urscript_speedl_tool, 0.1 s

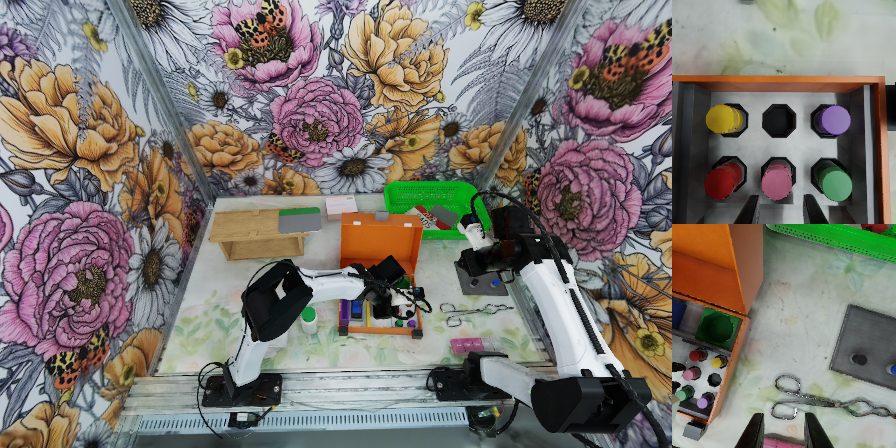R 349 647 413, -13 89 45, 96 0 28, 25. L 180 830 360, 51 86 1, -3 3 -100, 27. Camera 881, 0 76 65, 100 0 0

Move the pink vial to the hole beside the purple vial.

speedl(in_tool([0.000, 0.000, 0.000, 0.00, 0.00, 0.00]), a=5) # right
rq_move(187) # right
speedl(in_tool([-0.002, 0.002, 0.025, 0.00, 0.00, 0.00]), a=5) # left
rq_move(180) # left
